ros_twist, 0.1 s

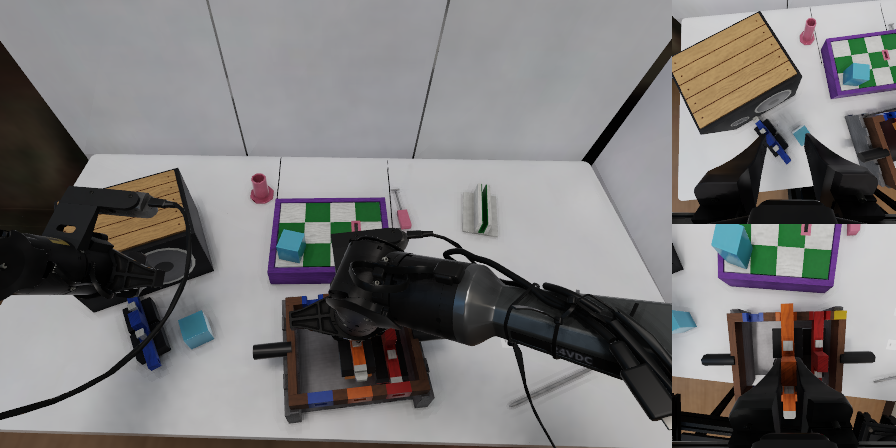R 216 -36 133, 24 2 -97, 13 -99 1, 16. L 263 272 182, 45 -6 -89, -13 -99 0, 49. Camera 3 -16 637, 61 1 -79, 1 -100 0

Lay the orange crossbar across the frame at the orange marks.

right_twist: {linear: {x: 0.005, y: 0.000, z: -0.028}, angular: {x: 0.00, y: 0.00, z: 0.00}}
right_gripper: {position: 0.000}
left_twist: {linear: {x: 0.000, y: 0.000, z: 0.000}, angular: {x: 0.00, y: 0.00, z: 0.00}}
left_gripper: {position: 0.050}
